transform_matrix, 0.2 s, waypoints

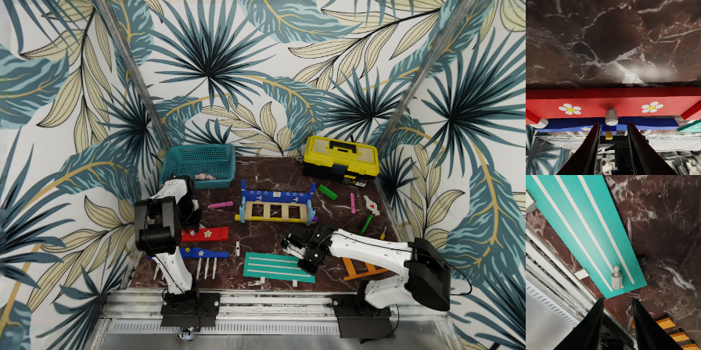R 123 -116 70, 0 0 -100, 87 -50 0, 40. L 263 349 55, -29 -2 -96, 4 -100 1, 38. Camera -114 68 893, 63 -1 -78, 0 -100 2
right matrix: 0.502 0.865 -0.001 0.123 0.865 -0.502 -0.003 -0.116 -0.003 0.000 -1.000 0.070; gripper: 0.040
left matrix: 0.956 0.045 -0.289 0.263 0.041 -0.999 -0.020 0.349 -0.290 0.008 -0.957 0.055; gripper: 0.038

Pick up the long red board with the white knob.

right matrix: 0.503 0.865 -0.001 0.124 0.865 -0.503 -0.003 -0.116 -0.003 0.000 -1.000 0.070
left matrix: 0.961 0.044 -0.272 0.265 0.041 -0.999 -0.014 0.351 -0.272 0.002 -0.962 0.044
